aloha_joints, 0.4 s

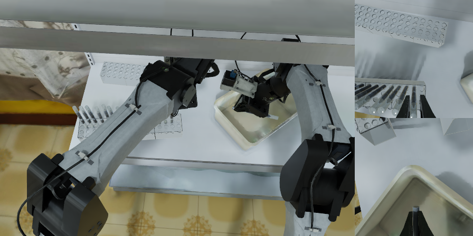R joints -3 142 132 -78 -29 -78, 490 -173 81, 6 48 -87, 97 -22 -6, 9. L joints -31 127 119 -59 -20 -37, 476 17 142, 49 12 -87, 19 -98 -3, 15. Camera 120 -18 711, 46 3 -89, 6 -100 0
[-0.533, 2.214, 2.069, -1.035, -0.355, -0.645, 0.16, -0.046, 2.473, 2.303, -1.365, -0.506, -1.367, 0.09]

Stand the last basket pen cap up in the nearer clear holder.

[-0.539, 2.098, 2.034, -1.010, -0.350, -0.669, 0.17, -0.045, 2.413, 2.396, -1.446, -0.495, -0.937, 0.01]
